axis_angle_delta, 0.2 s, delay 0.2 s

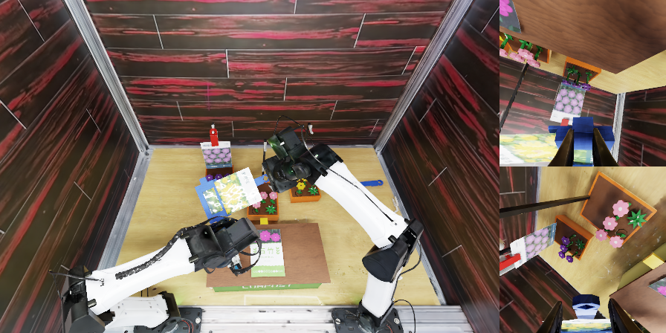R 350 -3 287, 43 36 -83, -73 -39 -56, 46. L 226 143 212, 74 11 -66, -33 92 -22, 20. Camera -116 53 914, 63 0 -78, 0 -100 0

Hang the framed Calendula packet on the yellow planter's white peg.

right position: 0.2 0.1 -0.4; rotation: -0.77 0.62 -0.13 0.3; gripper: 4.3
left position: 0.0 0.0 0.0; rotation: 0.30 -0.87 0.38 0.1; gripper: 0.8
